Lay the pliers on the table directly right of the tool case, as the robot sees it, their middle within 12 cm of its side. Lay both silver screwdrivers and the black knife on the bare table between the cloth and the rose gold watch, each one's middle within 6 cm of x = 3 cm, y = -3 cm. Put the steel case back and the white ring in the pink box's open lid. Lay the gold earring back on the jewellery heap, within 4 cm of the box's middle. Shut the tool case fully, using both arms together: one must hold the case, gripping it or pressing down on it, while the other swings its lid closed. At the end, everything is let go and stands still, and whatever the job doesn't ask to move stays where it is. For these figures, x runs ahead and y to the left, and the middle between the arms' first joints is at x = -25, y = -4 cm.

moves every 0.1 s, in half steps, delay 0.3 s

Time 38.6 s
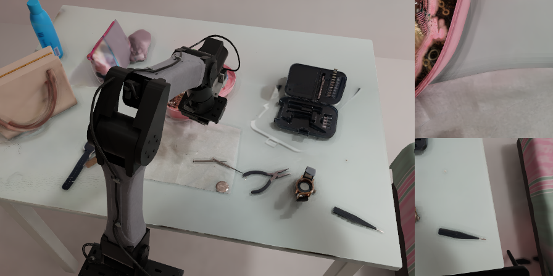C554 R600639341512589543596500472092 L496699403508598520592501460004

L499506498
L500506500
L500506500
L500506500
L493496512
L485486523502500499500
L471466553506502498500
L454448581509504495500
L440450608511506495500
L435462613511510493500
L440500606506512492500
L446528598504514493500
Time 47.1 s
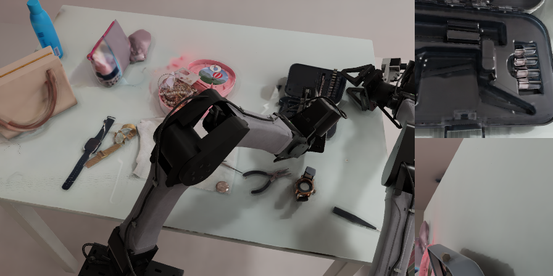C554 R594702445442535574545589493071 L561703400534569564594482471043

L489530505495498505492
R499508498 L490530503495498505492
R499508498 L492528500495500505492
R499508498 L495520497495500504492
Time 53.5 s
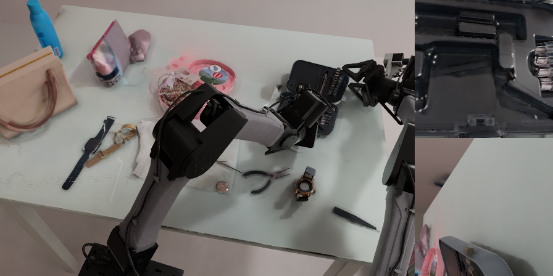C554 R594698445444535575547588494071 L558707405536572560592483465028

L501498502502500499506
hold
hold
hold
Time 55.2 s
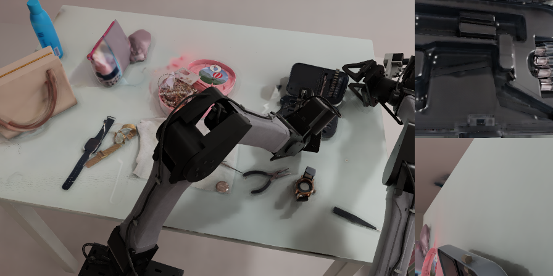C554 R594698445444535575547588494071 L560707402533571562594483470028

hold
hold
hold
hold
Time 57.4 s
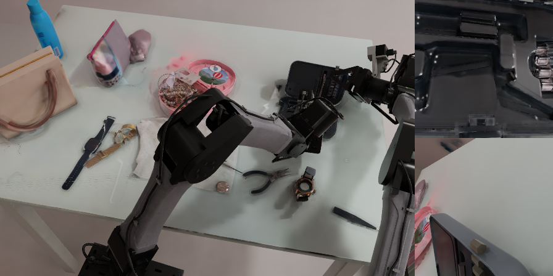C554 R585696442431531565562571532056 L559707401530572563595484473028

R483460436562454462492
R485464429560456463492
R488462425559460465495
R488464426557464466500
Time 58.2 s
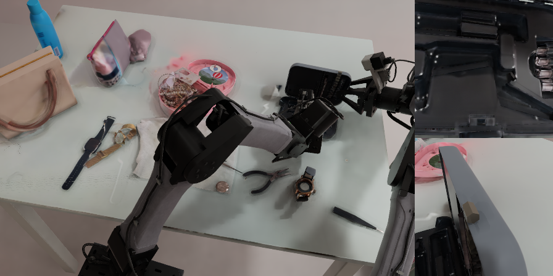C554 R584692428419530551556510582038 L559707401530572563595484473028

R488504458533488468507
R495508472532494466511
R500506484530496465507
R504508491524500467510
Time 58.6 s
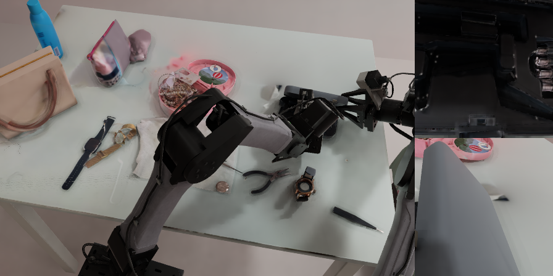C554 R582694418418531548546487588043 L559707401530572563595484473028

R506508498520502468507
R509506502515504473510
R510502506514506474507
R510496508509506481500
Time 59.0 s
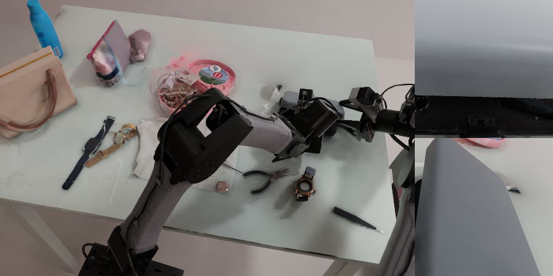C554 R580698414421536550541471586056 L559707401530572563595484473028

R508488508506504486500
R517484502503504489500
R527484493504502491500
R537484484502502491500
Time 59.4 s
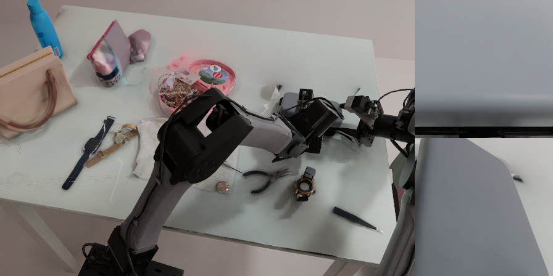C554 R581701413425540553539463584065 L559707401530572563595484473028

R543484476500502494500
R545468473496504495500
R539452477496504495500
R507432496
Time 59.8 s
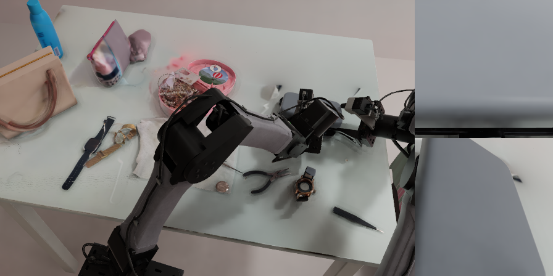C554 R583700412425540553537459583065 L559707401530572563595484473028

R481416514
R458432528
R444456536
R455488533492502500500
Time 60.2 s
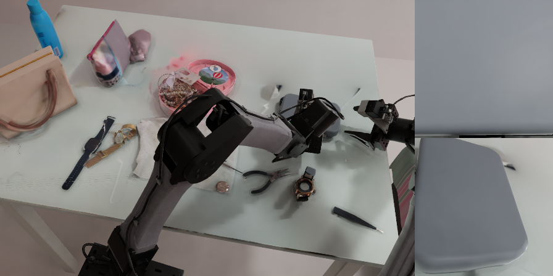C554 R589698410427541555539458582065 L559707401530572563595484473028

R474508528494506500500
R496520518494508500500
R505534511494508500500
R505534505490506501500
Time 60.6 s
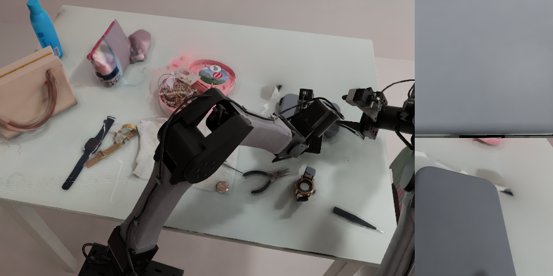C554 R580693414425541553536457583065 L559707401530572563595484473028

R504532501488506501500
R504530499488506503500
R504530499486506504500
R509518494486506504500
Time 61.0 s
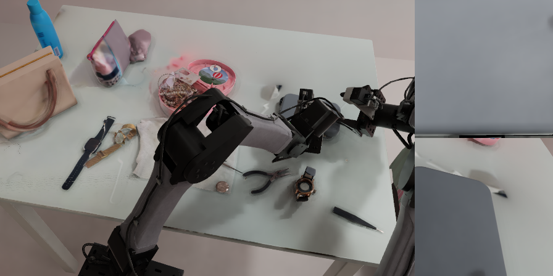C554 R580693415426540555536455581065 L559707401530572563595484473028

R512504491486506504500
R515492488486504502500
R517480485488504501500
R516478489490504501500
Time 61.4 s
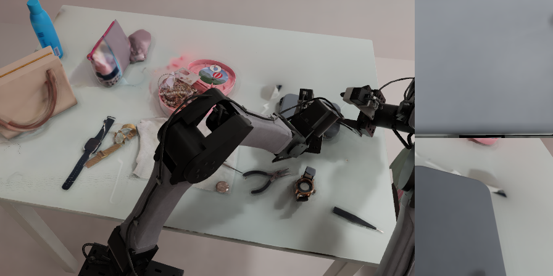C554 R580693416427540555536454581065 L559707401530571563595484473028

R512478492494502500500
R507478496
R506478498
R506480500
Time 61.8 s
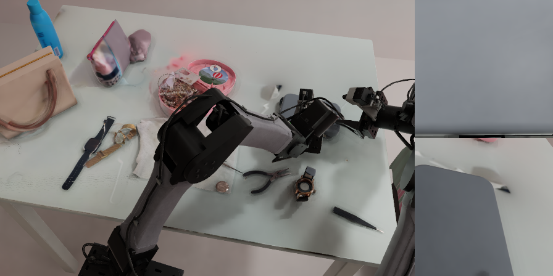C554 R581693414426541554538459583065 L560707401530571563595484473028

R506480500
R506482500
R504488499
R502490499
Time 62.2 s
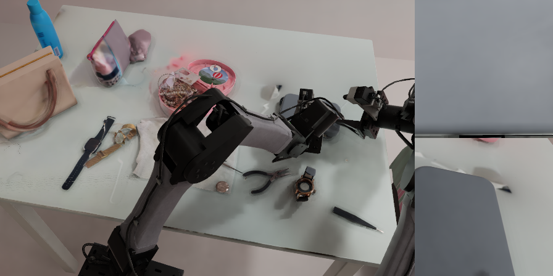C554 R582692414426541553538460583065 L560707401531571563595484473028

R502490501
R501488502
R501490502
R501492502
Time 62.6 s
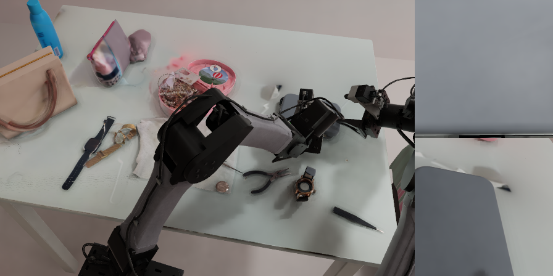C554 R582692414427542553538461584065 L560707401531571563595484473028

R500494500
hold
hold
hold
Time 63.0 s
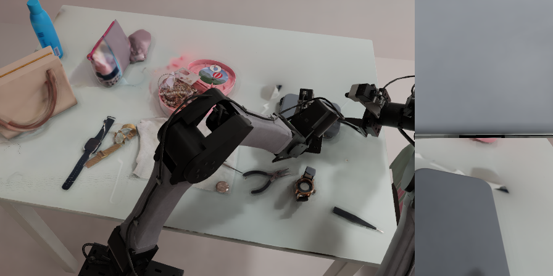C554 R582691414427542553538460584065 L560707401531571563595483473028

hold
hold
L500500500500500500520
L500500500500500500520
L496502499499500502513
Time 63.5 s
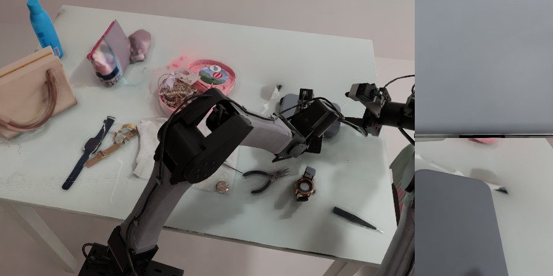C554 R582690414427542554538460583065 L560707401531571563595483473028

L491508496
L490508494497500505500
L490508494497500505500
L487492489497500505500
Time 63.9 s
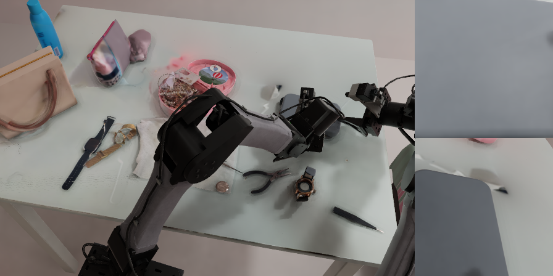C554 R582690414427542554538460583065 L561706402533570564594481472047

L483476484497500505500
L470460475496502507500
L459442472496504507500
L422442465491512513500
L383462459485520521500
L347490448477530531500
L328506447473534538500
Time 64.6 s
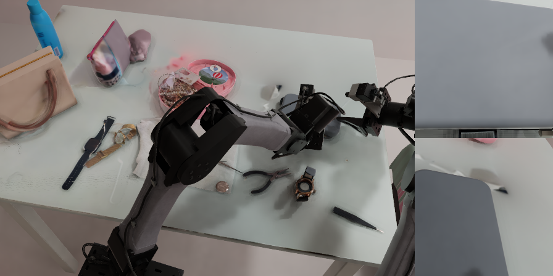C554 R582690414427542554538460583065 L559700400533571563594482471048

L334514423472540541500
L347518396469546539500
L359526371467548540500
L363534361465548541500
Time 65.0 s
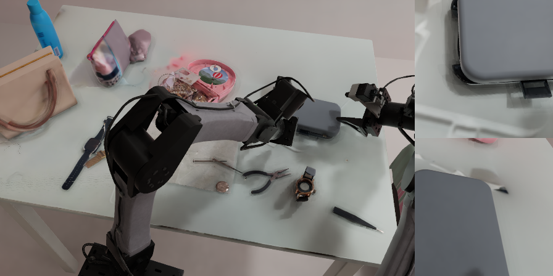C554 R582691414427542553538460583065 L539694396532578554592488463048

L372538359467544538500
L381540358467540538500
L401538380471532531500
L419534400474526526500
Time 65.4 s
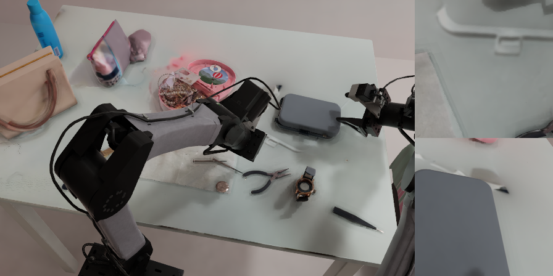C554 R582691414427542553538460584065 L519694381528587539584497446048

L443530428481516520500
L457524449483510515500
L467520461487506512500
L472518466488504509500
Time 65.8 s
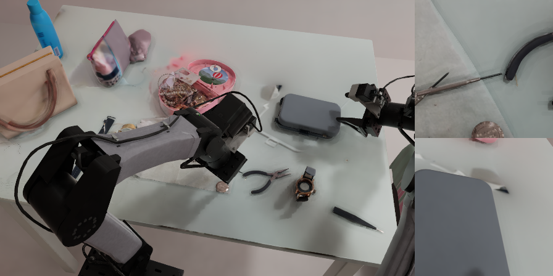C554 R582691413427542553538460584065 L508696367523593528575501434048

L473518468488504509500
L475516468489504507500
L478514473491502506500
L485508481493502504500
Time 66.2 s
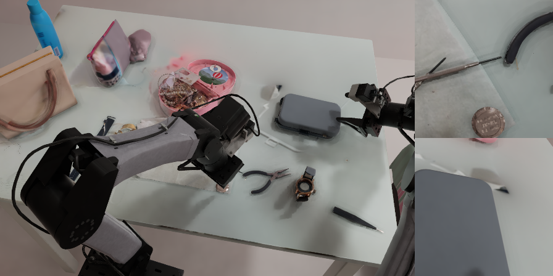C554 R582691413427542553538460584065 L506696366521594526574502433048

L492504492
L498502499
hold
hold
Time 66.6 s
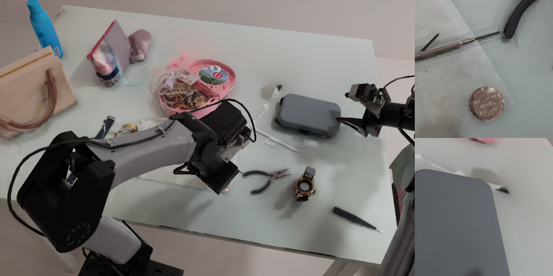C554 R582691413427542553538460584065 L503698362519596522573501431048

hold
hold
hold
hold
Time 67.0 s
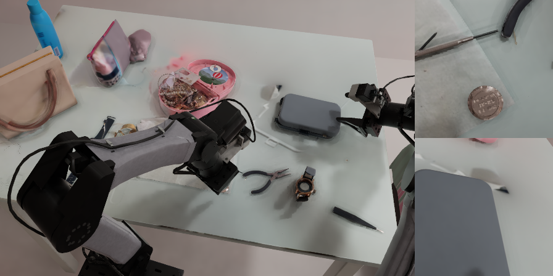C554 R582691413427542553538460584065 L503698362519596521573501431048

L508514508
L517528516
L517548518
L520558521
L519548518507498496500
L519536518509498494500
L520524519509498494500
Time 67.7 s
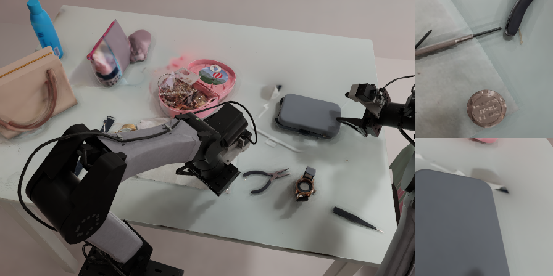C554 R582691413427542553538460584065 L503703362516597518573501431048

L520520519509498494500
L517520516507498494500
L514520513507498496500
L513516511505498496500
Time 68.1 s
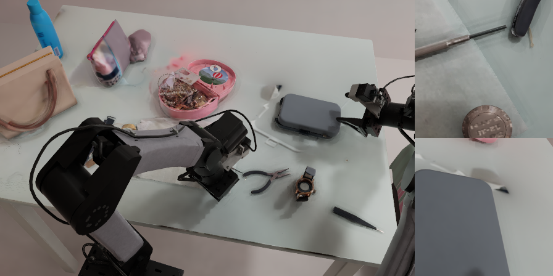C554 R582691413427542553538460584065 L504709362516597518573501431048

L511510511505498496500
L511506511505498496500
L511508509
L511506509
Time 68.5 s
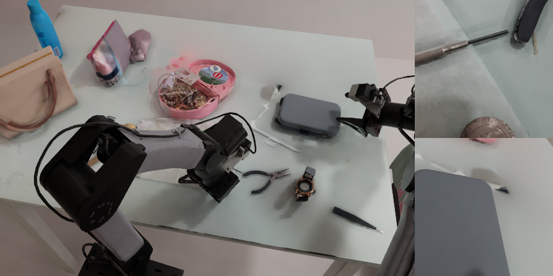C554 R582691413427542553538460584065 L504711363517597519573501431048

L511506509
L508506506
L505506505
L501506502
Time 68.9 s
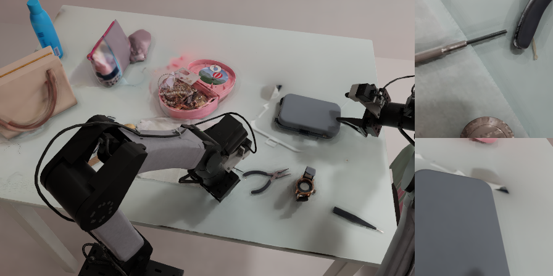C554 R582691413427542553538460584065 L505711364518596520573501431048

L498506501
L498506499
L498506499
L498506499
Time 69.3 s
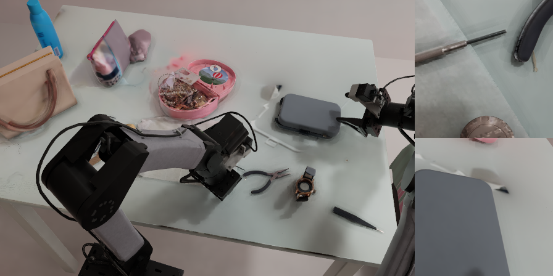C554 R582691413427542553538460584065 L506711365519596522573501432048

L497506497
L497506497
L497506497
L497506497
L497506497499502502495
L497506497499502502495
L497506497499502502492
L495506495499500502492
L495506495497500503492
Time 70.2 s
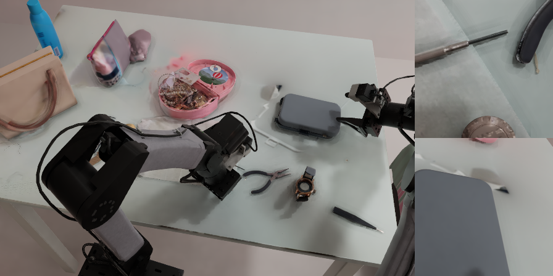C554 R582691413427542553538460584065 L506711365519596522574501432045

L494506493497502503492
L492506492497502503492
L492506492497502505492
L491506490495502505492
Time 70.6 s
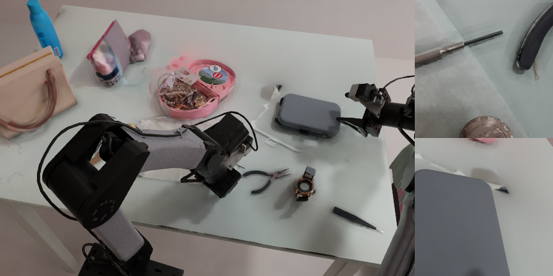C554 R582691413427542553538460584065 L506711366520595523574501433035

L491506490495502505492
L491506490495500505492
L491506490495500505492
L491506490495500505492
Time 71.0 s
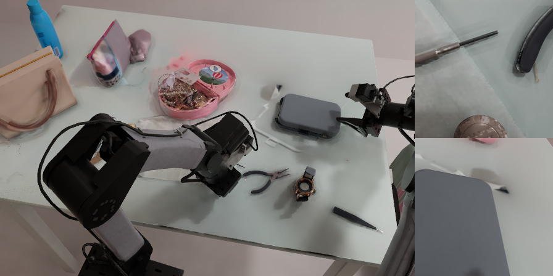C554 R582691413427542553538460584065 L506711366520595524574501432027

L489506491495500505492
L489506491495500505492
L489508491495500505492
L489508489495500505492
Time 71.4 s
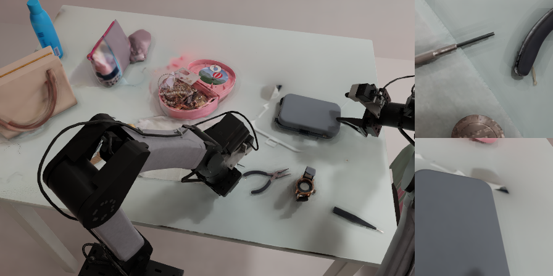C554 R582691413427542553538460584065 L507710366521595524574501432023

L488508487493502506493
L488508487493500504494
L488508487493500504495
L490508486493500506495
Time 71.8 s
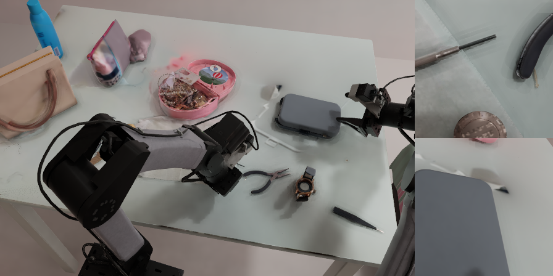C554 R582691413427542553538460584065 L507710367521595525574502433012

L490508486495502505500
L491506488495502504500
L489506489495500504500
L491506488495500504500
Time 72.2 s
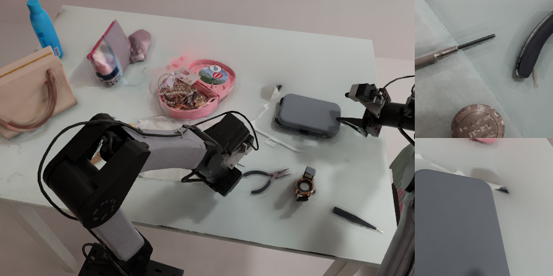C554 R582691413427542553538460584065 L507710367521595525574501432000

L491494488495502504500
L491482488495500504500
L491460488495500504500
L493438489
L499430498
L516420512506502492500
L531424529515502486500
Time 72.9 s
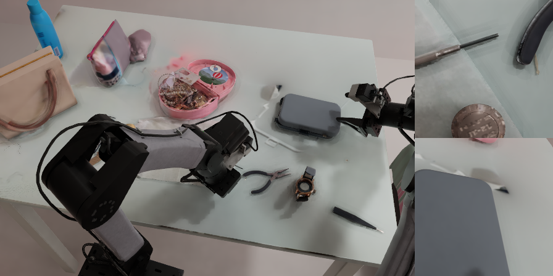C554 R582691413427542553538460584065 L505710364517596521574502432000

L537434536518502483500
L537444536519502480500
L540446539519502480500
L542444540521502480500
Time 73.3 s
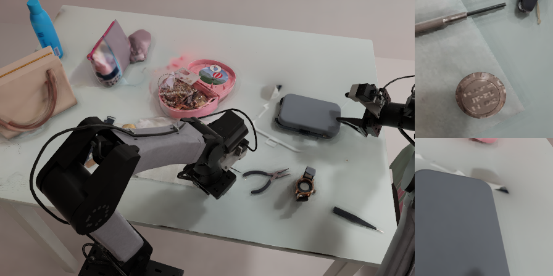C554 R582691413427542553538460584065 L501707360510598514574502432000

L542446540521502480500
L537450538519502480500
L526468528513500486500
L517486516506500492500
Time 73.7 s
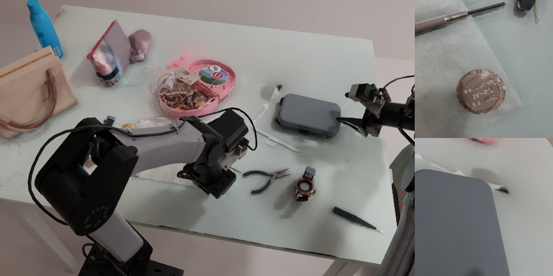C554 R582691413427542553538460584065 L501705361512598515574502432000

L513496511505500495500
L511498509
L508498508
L504500505
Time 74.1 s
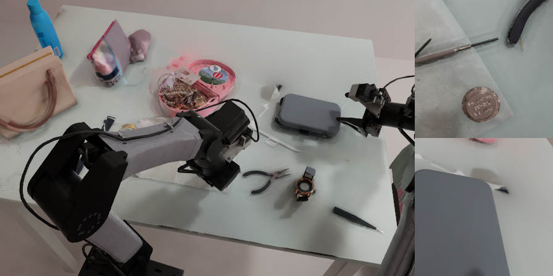C554 R582691413427542553538460584065 L504700363517597520573501432000

hold
hold
hold
hold
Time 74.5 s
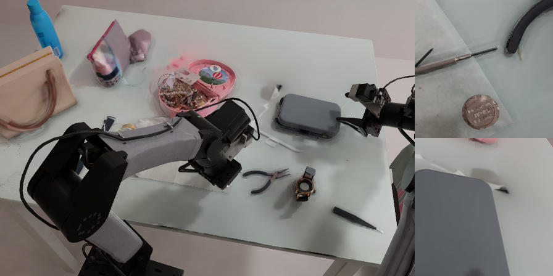C554 R582691413427542553538460584065 L505700364518596522573501432000

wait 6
L500506500495500504515
L501510502492500508515
L502516506485500514540
L500520506479500520532
L495524504473500524517
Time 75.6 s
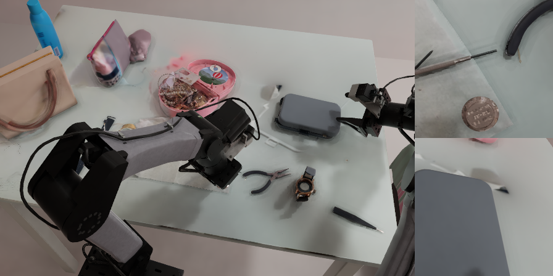C554 R582691413427542553538460584065 L506700365518596521573501432010

L487528499470500527500
L479524491474500526500
L476520488477500523500
L472512483482500517500
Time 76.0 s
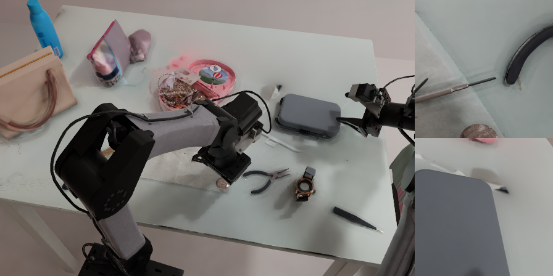C554 R582691413427542553538460584065 L510702369513598516573501432046

L472508483485500514500
L472518481489500511500
L472528481489500511500
L472534481489500511500
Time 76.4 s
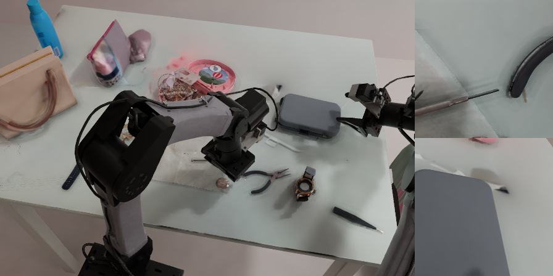C554 R582691413427542553538460584065 L510704370507599509573501432046

L472538481491500511500
L472538481491500511500
L475536484492500508500
L478536487492500508500
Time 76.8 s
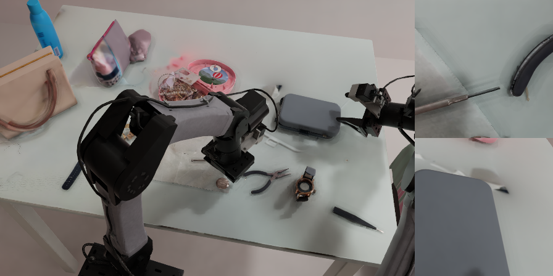C554 R582691413427542553538460584065 L510706369506600508573501432046

L478536487494500508500
L478530487494500508500
L477526485494500508500
L478522487494500508500
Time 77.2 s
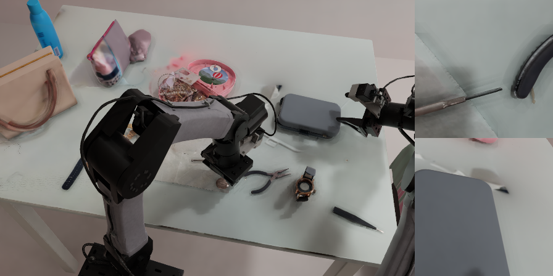C554 R582691413427542553538460584065 L509708369505600507573501431046

L477522485492500508500
L477520484492500508500
L475520484492500508500
L478518487494500508500
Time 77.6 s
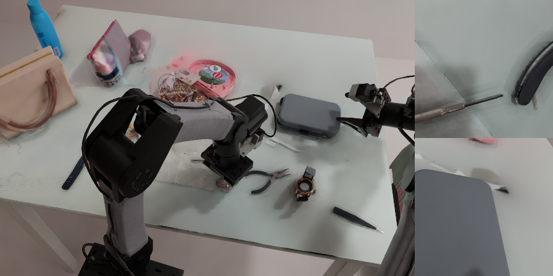C554 R582691413427542553538460584065 L509709369505600507573501431046

L485510492495500505500
L488508493
L490508494
L490508494
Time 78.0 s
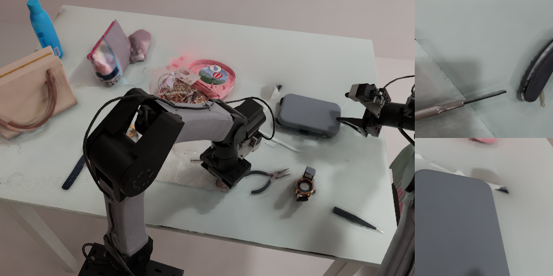C554 R582691413427542553538460584065 L508711368504600506573501431046

L490508494
L491508496
L490508494
L492508494
L492508494
L492508494
L492508494
L492508494
L492508494
L492496494
L492486494
L486484487
L479484483
L479484483
L481484482
L486490485
L486496487
